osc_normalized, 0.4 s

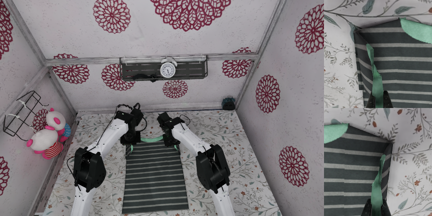R 444 -112 73, 27 -12 -95, 15 -97 16, 11. L 436 124 83, 10 8 -99, 9 -99 -7, 11. Camera -61 -44 887, 69 -1 -72, -3 -100 -2

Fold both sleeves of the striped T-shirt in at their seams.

[-0.002, 0.033, -0.057, -0.004, 0.017, 0.033, 1.00, 0.010, -0.021, -0.059, -0.056, 0.013, -0.024, 1.00]
